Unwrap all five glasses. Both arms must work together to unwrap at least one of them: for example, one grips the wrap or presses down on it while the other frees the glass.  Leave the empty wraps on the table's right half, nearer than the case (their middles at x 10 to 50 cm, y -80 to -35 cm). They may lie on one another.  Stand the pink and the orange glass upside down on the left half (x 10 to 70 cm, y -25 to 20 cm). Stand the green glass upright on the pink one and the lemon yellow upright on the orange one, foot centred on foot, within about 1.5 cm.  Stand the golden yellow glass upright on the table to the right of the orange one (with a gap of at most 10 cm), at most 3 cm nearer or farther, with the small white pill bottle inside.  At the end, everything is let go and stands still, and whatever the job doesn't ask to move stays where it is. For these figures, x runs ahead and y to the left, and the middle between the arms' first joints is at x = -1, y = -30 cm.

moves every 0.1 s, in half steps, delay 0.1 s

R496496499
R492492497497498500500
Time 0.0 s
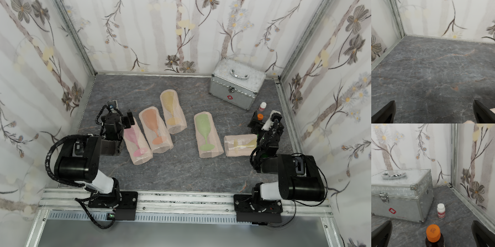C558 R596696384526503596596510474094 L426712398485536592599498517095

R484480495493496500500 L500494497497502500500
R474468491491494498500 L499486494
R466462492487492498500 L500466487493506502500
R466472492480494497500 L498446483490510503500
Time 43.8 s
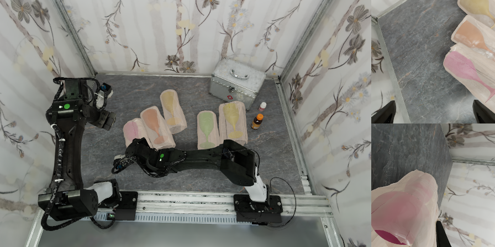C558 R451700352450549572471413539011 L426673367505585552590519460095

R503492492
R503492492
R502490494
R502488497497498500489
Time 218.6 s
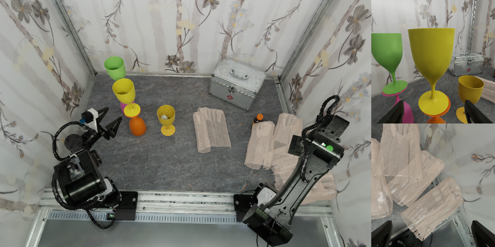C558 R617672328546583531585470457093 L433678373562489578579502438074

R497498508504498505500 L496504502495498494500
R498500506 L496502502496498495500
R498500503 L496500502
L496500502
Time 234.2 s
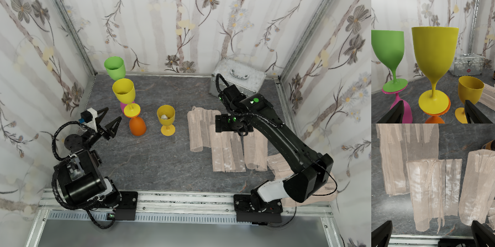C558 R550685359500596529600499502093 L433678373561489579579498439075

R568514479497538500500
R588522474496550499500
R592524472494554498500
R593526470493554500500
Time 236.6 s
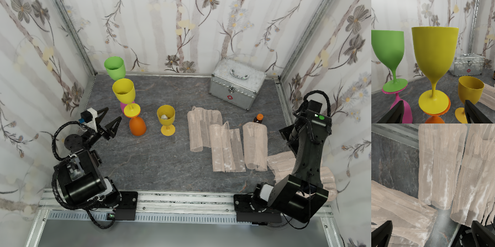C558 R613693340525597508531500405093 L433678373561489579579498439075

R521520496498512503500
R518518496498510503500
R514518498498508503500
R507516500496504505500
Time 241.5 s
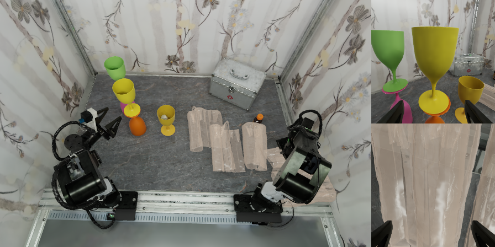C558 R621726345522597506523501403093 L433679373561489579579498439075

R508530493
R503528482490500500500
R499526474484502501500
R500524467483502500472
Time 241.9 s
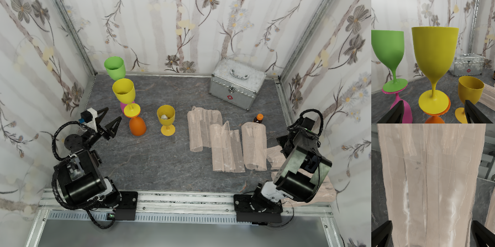C558 R623727349522597512523507403093 L433679373561489579579498439075

R499522464482502501472
R496524462480502503484
R492530464481500506500
R491528466482500504500
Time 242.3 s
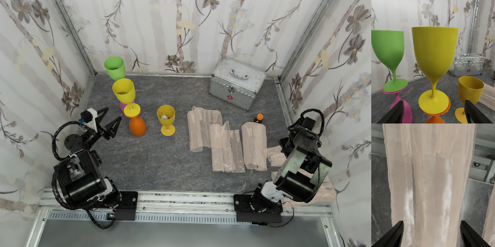C558 R624726349524596512523507403066 L433679373561489579579498439075

R490526467482500504500
R490526467482500504469
R490526467482500504469
R487526470484500505482
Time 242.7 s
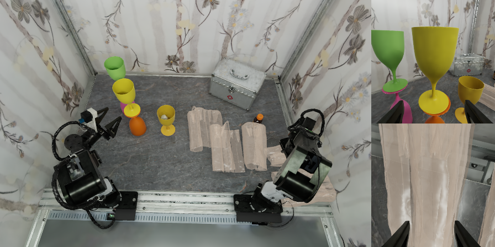C558 R624726349525596512522506403048 L433679373561489579579498439075

R500500500500500500493
R500500500500500500493
R500502500500500500493
hold
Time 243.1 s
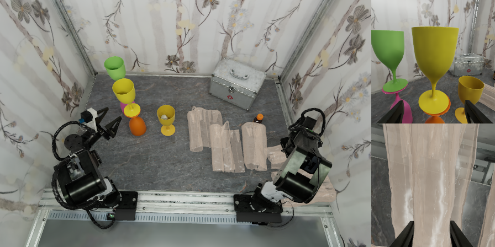C558 R624725349525596512522507403042 L433679373561489579579498439075

hold
R500502497499500502514
R501500496499500502505
R502496491500500503517
R503486492504498501511
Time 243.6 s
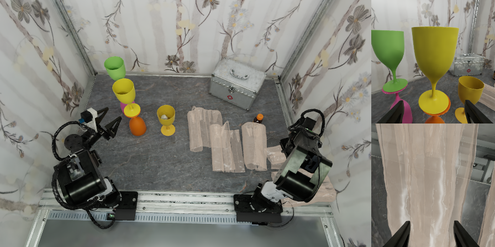C558 R624726348524596511522506403051 L433679373561489579579498439075

R503484490506498502524
R503482490508496503516
R500480493508496503517
R501478498509496502509
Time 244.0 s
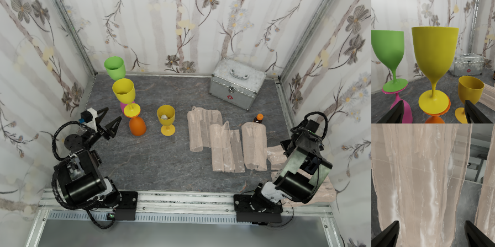C558 R625726346523597510520506402077 L433679373561489579579498439075

R499482504512496501505
R500488507514496501500
R500496510520496500500
R502500514526496499500
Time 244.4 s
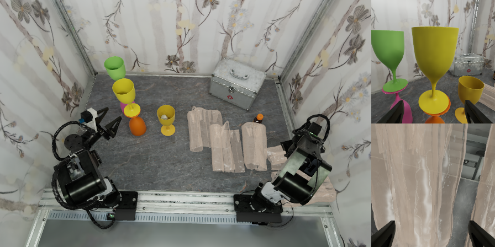C558 R625727344520597512520508402086 L433679373561489579579498439075

R502506514527496501500
R502512511526496502500
R500512510522496501500
R501514508517496500500
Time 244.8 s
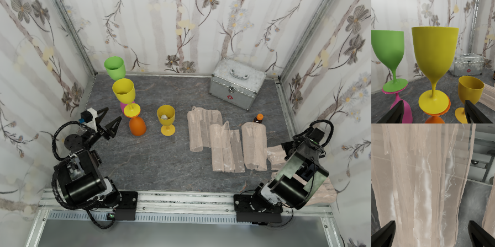C558 R625728345519595525520521404086 L433679373561489579579498439075

R499510504508498499500
R498510499
R497506498497498500489
R494504501496498499489
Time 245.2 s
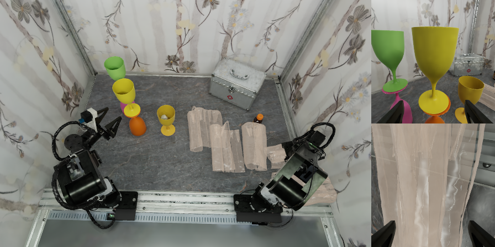C558 R625729347518593532521529406084 L433679373561489579579498439075

R494502505494498501477
R492500511494500501479
R492498514494500501461
R492496514494500501461
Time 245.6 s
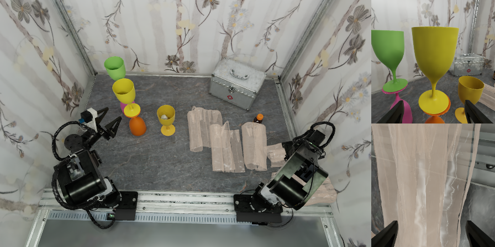C558 R625728348518593533521529407080 L433679373561489579579498439075

R492494507494500501460
R492490504
R494490501
R494488501
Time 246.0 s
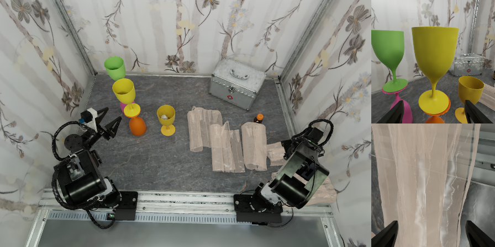C558 R625728350519593532521528406080 L433679373561489579579498439075

R494484501
R492480501
R489460502493500500490
R484442501491500498490
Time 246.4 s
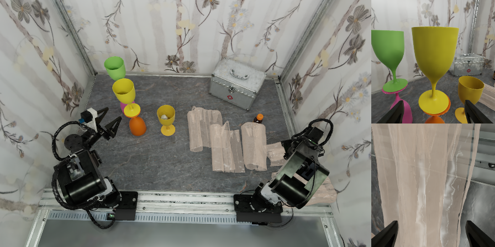C558 R625728349518594530520526406080 L433679373561489579579498439075

R482418501490500497490
R486400502490500493490
R486390502490502493490
R482390497488502493490
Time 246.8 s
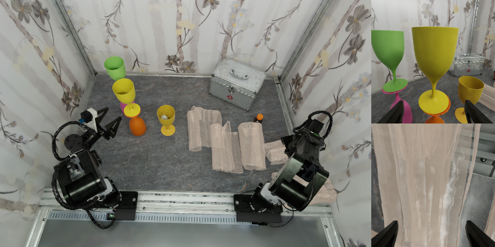C558 R622719349518596523522519404080 L433679373561489579579498439075

R480396490486504495490
R478400486486504495490
R480418483489504494490
R484436485491504496490
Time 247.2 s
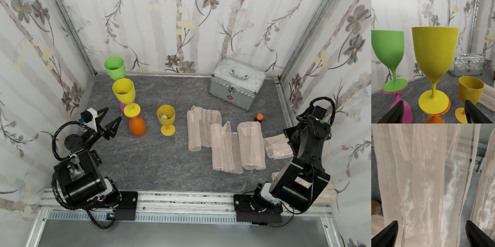C558 R620706350520596518523513404080 L433679373561489579579498439075

R488458486492504497490
R493468492
R498476499
R502478504504502495490
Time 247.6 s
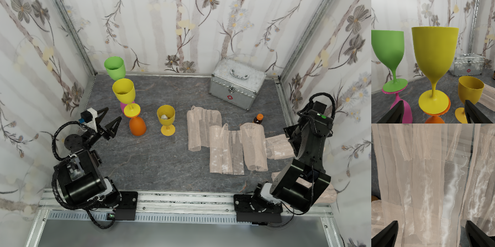C558 R618701348520597512522507403080 L433679373561489579579498439075

R502476507506500495490
R503478510506500495490
R502484507505500496490
R500488503
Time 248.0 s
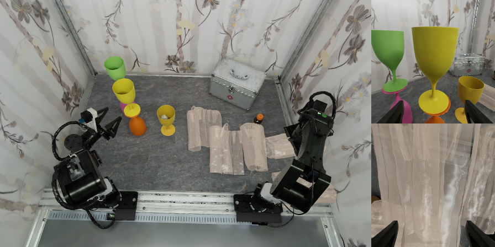C558 R618699348521597512522507403080 L433679373561489579579498439075

R500494500
R500494500
hold
hold
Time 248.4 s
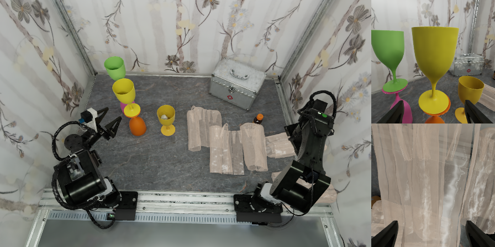C558 R618698348522597513522508403080 L433679373561489579579498439075

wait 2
R494494498501494498490
R488486496501488496490
R472470491503474492490
R460460487500462490490
R452454484498456489490
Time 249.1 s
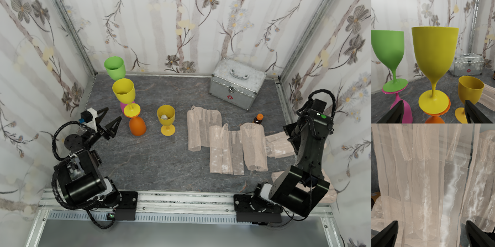C558 R616695348523596517528510404080 L433679373561489579579498439075

R453454482498452489490
R452468484497452490490
R449480484496450492490
R447494490495448494490
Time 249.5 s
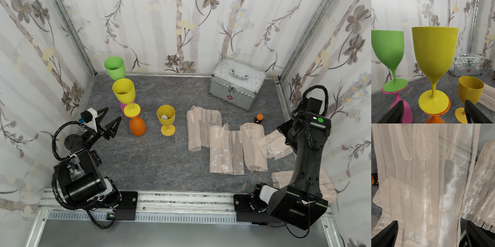C558 R608687346524594525549511414080 L433679373561489579579498439075

R446500495496448495490
R447506497495448496490
R444510498497448498490
R444516498496448499490
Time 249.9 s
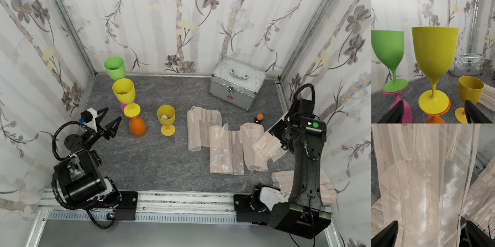C558 R600684346521592532570509429080 L433679373561489579579498439075

R444518498496450499490
R444516501496450499490
R442516501496448499490
R442518501496448499490
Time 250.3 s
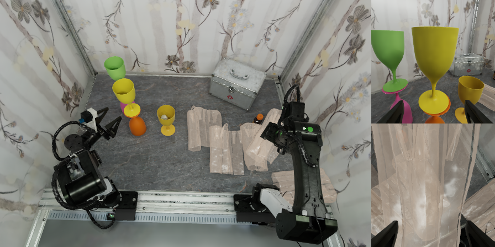C558 R592684345515591538585507449080 L433679373561489579579498439075

R440520500496448499490
R439532504492450501490
R437542510489450502490
R440554517485452504490
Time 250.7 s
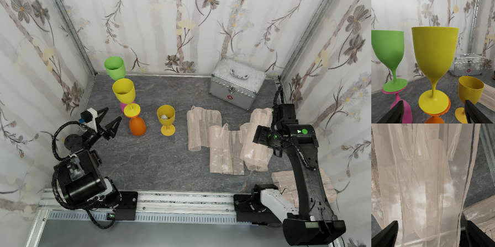C558 R583685345507592539596505472080 L433679373561489579579498439075

R439560524484452505490
R448562526486460505490
R456564525490468507490
R470568520492478507490
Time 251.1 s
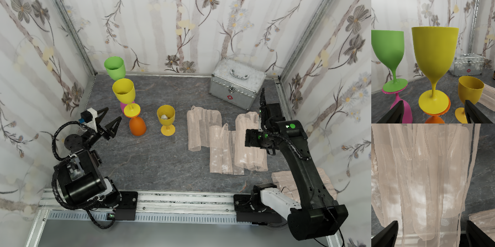C558 R576693347500595531600503491080 L433679373561489579579498439075

R478572519492486507490
R483572520494490505490
R484572521494492505490
R487558518496492505490
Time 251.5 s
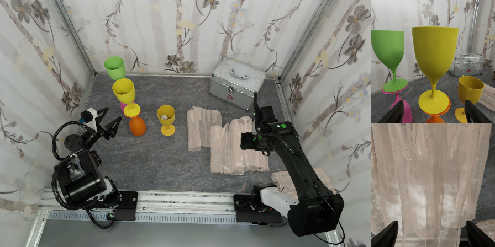C558 R574703348497596526600504496080 L433679373561489579579498439075

R486544515496494505490
R489528512498494506490
R488520509498494506490
R489520504498494506515
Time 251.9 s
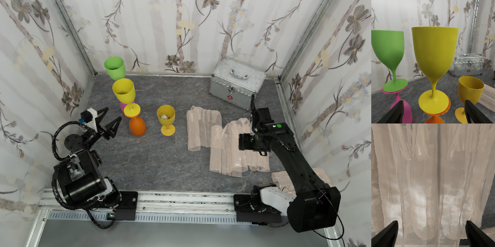C558 R573707350497597526600504497080 L433679373561489579579498439075

R490518500496496505515
R491520498496496505514
R491518498495496504500
R494516498495496504500
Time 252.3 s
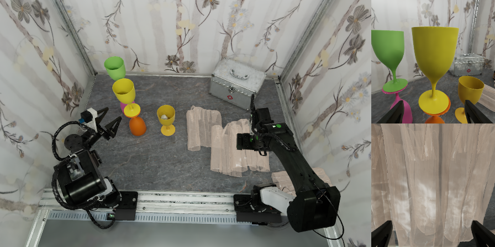C558 R573708350496597526600505497093 L433679373561489579579498439075

R494510501
R496500499
R498494499503500500500
R500470493507502498500
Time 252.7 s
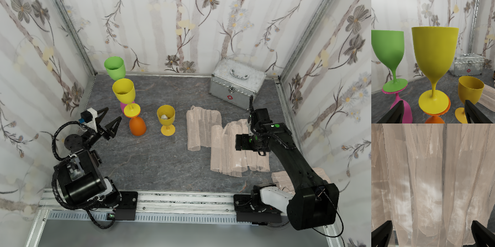C558 R572709350494597524600506499093 L433679373561489579579498439075

R501448488511504496500
R502424484516506492500
R505408484517510490500
R511406478517512488500
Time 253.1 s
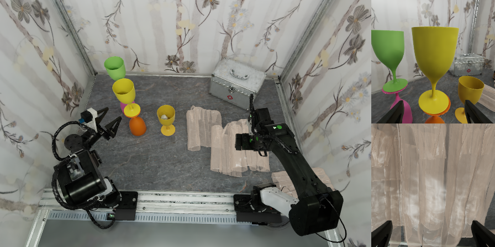C558 R571705349494596528600506501093 L433679373561489579579498439075

R515410474514516488500
R518428473510516487500
R520444477507514490500
R520468483502512491500
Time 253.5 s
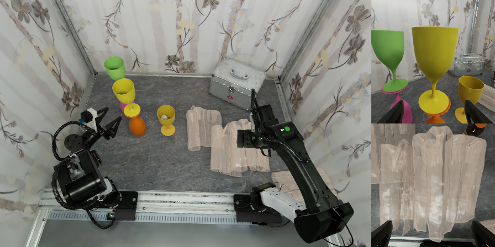C558 R570690347498592538600503499093 L433679373561489579579498439075

R518480486500512493500
R514486491502508494500
R512486494504508495500
R510486497505506496500
